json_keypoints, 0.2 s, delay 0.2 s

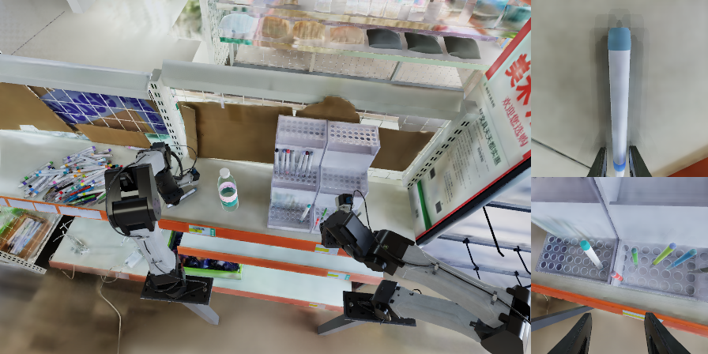R 185 -135 147, 61 23 -76, 14 -97 -19, 48. L 289 394 14, -5 -1 -100, -71 -71 4, 21. Camera -157 44 926, 54 3 -84, 9 -100 2
{"right": {"points": [112.5, -163.4, 238.5, 180.5, -102.3, 153.6, 189.9, -168.6, 140.9]}, "left": {"points": [295.3, 394.9, 133.6, 275.0, 379.3, 14.6, 303.9, 408.2, 12.9]}}

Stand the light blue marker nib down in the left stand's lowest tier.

{"right": {"points": [112.5, -163.5, 238.4, 180.2, -102.0, 153.5, 189.9, -168.8, 140.6]}, "left": {"points": [294.1, 396.5, 140.0, 271.5, 377.2, 20.3, 312.1, 416.3, 19.6]}}
